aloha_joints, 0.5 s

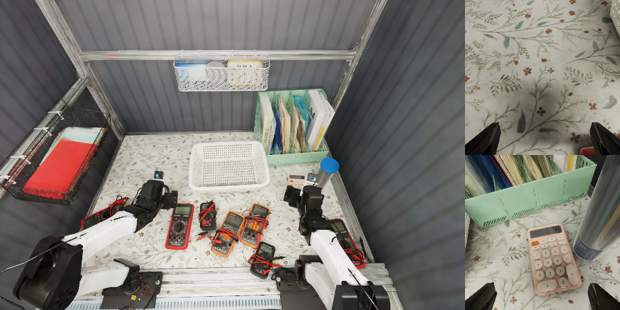R joints -3 52 18 3 9 11, 299 -342 113, 84 -19 -51, -27 -96 -9, 87. L joints -20 72 29 -3 -19 -8, 321 239 76, 73 6 -68, -2 -99 -11, 87. Camera -119 -49 873, 63 -1 -78, -3 -100 0
[-0.354, 1.261, 0.508, -0.044, -0.335, -0.147, 1.00, -0.052, 0.902, 0.306, 0.058, 0.160, 0.198, 1.00]

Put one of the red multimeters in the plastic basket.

[-0.648, 1.206, 0.684, -0.574, -0.509, -0.467, 1.00, -0.453, 0.713, 0.453, -0.534, -0.120, -0.053, 1.00]
